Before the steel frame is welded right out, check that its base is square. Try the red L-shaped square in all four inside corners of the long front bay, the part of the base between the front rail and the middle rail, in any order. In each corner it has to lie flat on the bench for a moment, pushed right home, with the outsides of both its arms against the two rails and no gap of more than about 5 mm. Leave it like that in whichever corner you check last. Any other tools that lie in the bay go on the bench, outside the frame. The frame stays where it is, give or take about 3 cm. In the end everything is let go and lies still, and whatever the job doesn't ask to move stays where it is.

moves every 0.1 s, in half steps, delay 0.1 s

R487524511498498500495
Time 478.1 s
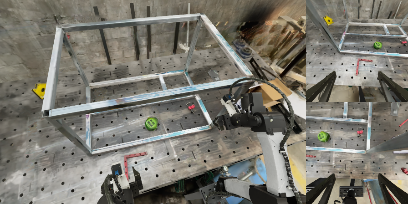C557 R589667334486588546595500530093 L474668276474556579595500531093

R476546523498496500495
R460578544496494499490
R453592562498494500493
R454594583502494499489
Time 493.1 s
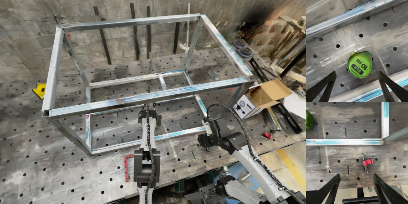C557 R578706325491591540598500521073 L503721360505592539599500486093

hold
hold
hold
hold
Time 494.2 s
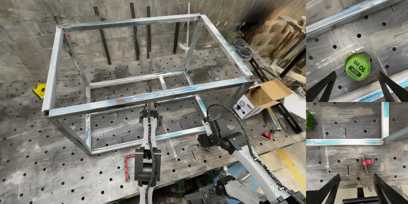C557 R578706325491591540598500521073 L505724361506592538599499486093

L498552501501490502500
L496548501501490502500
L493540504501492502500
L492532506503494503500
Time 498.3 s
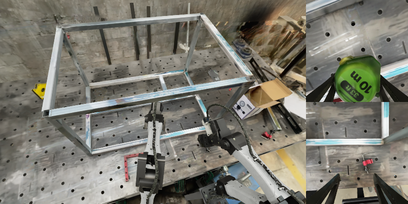C557 R578706325491591540598500522073 L512722347504595532599499489078

L574478401519496499500
L568490412521492499500
L560496426521492497500
L553496439523490498500
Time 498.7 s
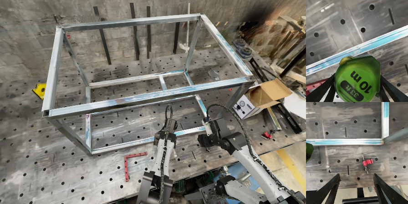C557 R578706325491591540598500522073 L525725324504596529599500486078

L539486467524490496500
L527480484524488496500
L515470508524490496500
L505468520522492495500
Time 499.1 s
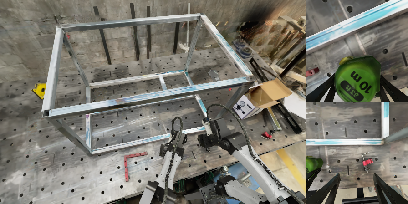C557 R578706325491591540598500522073 L532729313503595530599501486078

L500466525519492497500
L500466523517494496500
L499468520517496496500
L499468520517496498500
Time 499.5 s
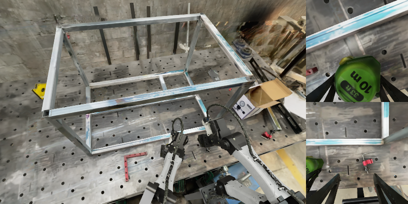C557 R578706325491591540598500522073 L533729313503595532599501489078

L499472518515498498500
L501482513509498498500
L500492506
hold
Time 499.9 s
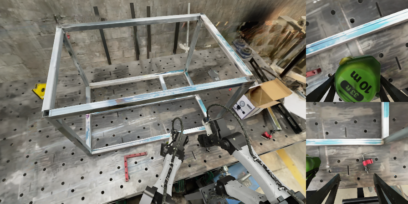C557 R578706325491591540598500522073 L533725316504592538599500490078

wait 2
L500518502
L500534502
L500548502
L498552500
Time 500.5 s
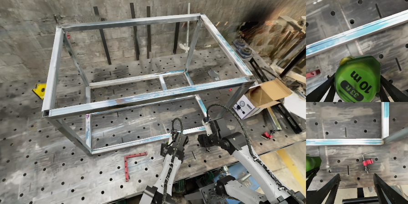C557 R578706325491591540598500522073 L533726316504592540599500490078

L500550502
L500544502
L500536500
L500534500
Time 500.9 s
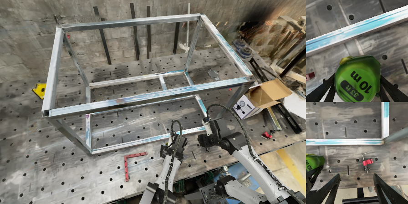C557 R578706325491591540598500522073 L533731316505592540599499490078

L498534500
L499540498
L497542495
L495538495495500503500
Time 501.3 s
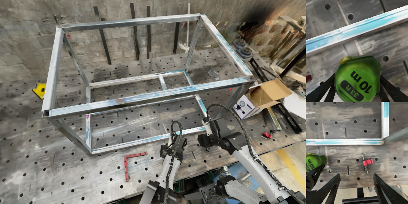C557 R578706325491591540598500522073 L533733317505591541599499490078

L497530495
L497524495
L497522495
L497524495495500503500
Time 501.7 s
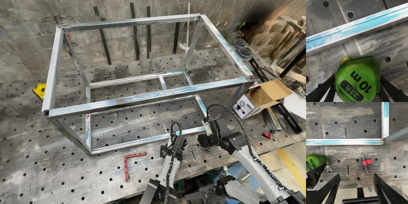C557 R578706325491591540598500522073 L533734317505591541599499490078

L496524493493500502500
L496522493493500502500
L498512493
L499504498
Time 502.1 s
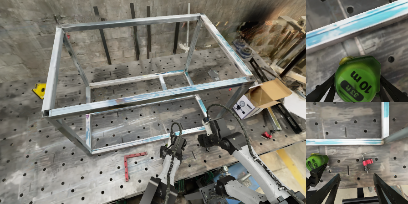C557 R578706325491591540598500522073 L533737316504592539599500490078

hold
hold
L500500498500500500516
L500500498500500500516
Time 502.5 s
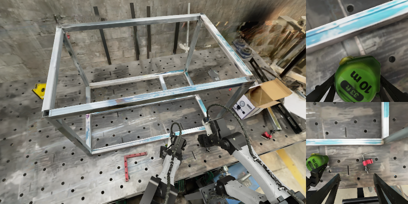C557 R578706325491591540598500522073 L533737316504592539599500490080

L500502498498500500511
L498504493
L498504493
L498504493
L498504493
L498504493
L498482493
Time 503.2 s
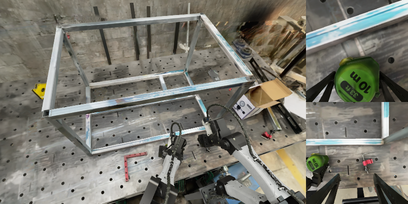C557 R578706325491591540598500522073 L533737316504592540600500490093

L499460496
L500426500500502500500
L501396504
L481392501502518499494
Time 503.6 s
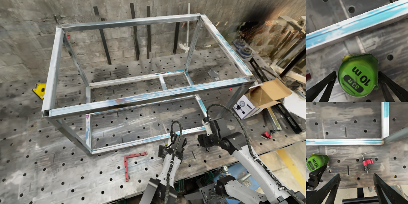C557 R578706325491591540598500522073 L532732316503593538600501490093

L459404492500532502494
L425430479493556504489
L410444471490578506489
L405454470490594506489
